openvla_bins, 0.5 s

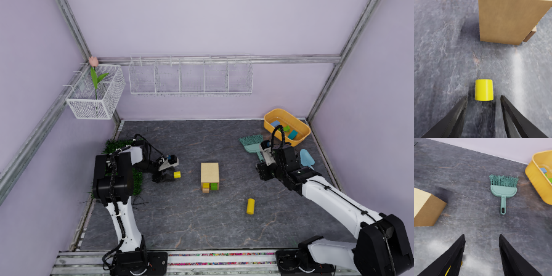R 235 118 865, -24 -3 97, 94 -27 22, 54. L -165 173 968, 69 38 61, 14 76 -64, 54. Camera 878, 0 -64 -77

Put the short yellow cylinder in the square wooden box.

128 128 128 128 128 128 152 128 128 128 128 128 128 154
